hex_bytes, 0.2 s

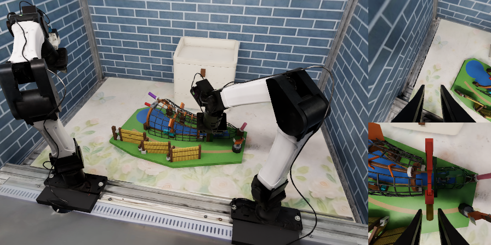R 96 606 731, 1 87 50, 100 0 -2, 29. L -443 414 833, -8 82 57, 99 -1 14, 31. Camera 704, 0 62 79, 100 0 0

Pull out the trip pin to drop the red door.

8037FC7FE8098027FAB96800800800800800800AA8
